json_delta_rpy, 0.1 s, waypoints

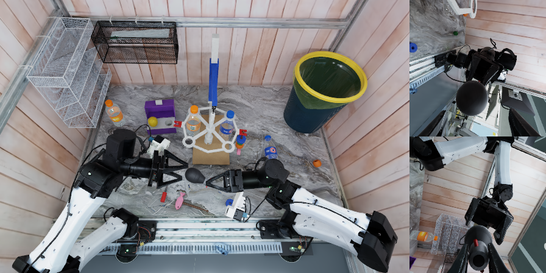R 90 -1 291, -10 99 7, -30 -10 95, 20. L 114 86 322, 0 -95 -31, 15 -31 94, 66. Camera -130 20 947, 50 -1 -86, -1 -100 1

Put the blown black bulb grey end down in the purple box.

{"right": {"position": {"x": 2.6, "y": 0.3, "z": 1.4}, "rotation": {"roll": 0.3, "pitch": -0.2, "yaw": -1.7}, "grip": 0.15}, "left": {"position": {"x": 1.8, "y": 0.0, "z": -1.9}, "rotation": {"roll": 0.5, "pitch": 0.5, "yaw": 0.4}}}
